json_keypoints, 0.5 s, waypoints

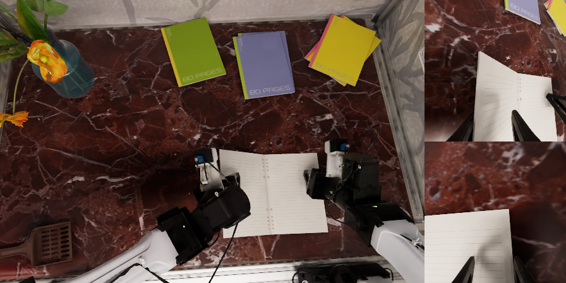R 258 -285 18, 50 10 -86, -10 -98 -17, 45. L 252 -51 81, 59 -40 -71, 2 -86 50, 40. Camera 154 8 758, 27 -3 -96, -6 -100 2
{"right": {"points": [198.6, -296.8, 121.8, 261.3, -252.6, 23.9, 254.9, -316.8, 12.7]}, "left": {"points": [181.7, -2.9, 165.5, 252.5, -76.6, 95.8, 251.3, -24.6, 65.6]}}

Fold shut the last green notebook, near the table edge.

{"right": {"points": [195.6, -291.6, 122.1, 255.4, -239.9, 24.2, 249.0, -314.7, 10.5]}, "left": {"points": [203.7, 20.5, 164.3, 244.3, -83.2, 114.7, 246.4, -57.2, 80.6]}}
